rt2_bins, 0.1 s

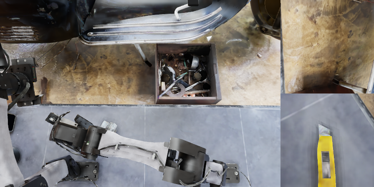R 149 257 105, 28 53 -80, 87 -49 -1, 60. L 281 339 255, 40 0 -92, 91 11 39, 91. Camera 50 -4 881, 30 2 -96, 1 -100 -1

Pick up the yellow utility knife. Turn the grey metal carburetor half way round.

0 128 128 128 128 128 128 87 128 128 128 128 128 128 0
